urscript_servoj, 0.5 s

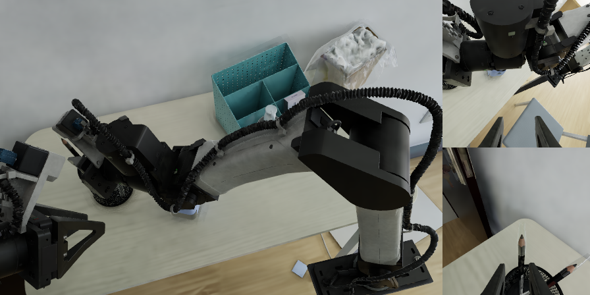R joints 63 110 63 24 12 2, 280 156 154, 60 71 -37, 77 -63 4, 26. L joints -59 34 51 -54 5 -27, 97 122 264, 34 -73 -59, -65 -64 41, 34. Camera -119 1 739, 52 -13 -85, -23 -97 1
servoj([1.0937, 1.9150, 1.1067, 0.4200, 0.2047, 0.0425]) # right
rq_move(185) # right
servoj([-1.0286, 0.5954, 0.8947, -0.9402, 0.0851, -0.4763]) # left
rq_move(163) # left

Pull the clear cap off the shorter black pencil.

servoj([1.1044, 1.7635, 1.0574, 0.3604, 0.2293, 0.0433]) # right
rq_move(183) # right
rq_move(162) # left
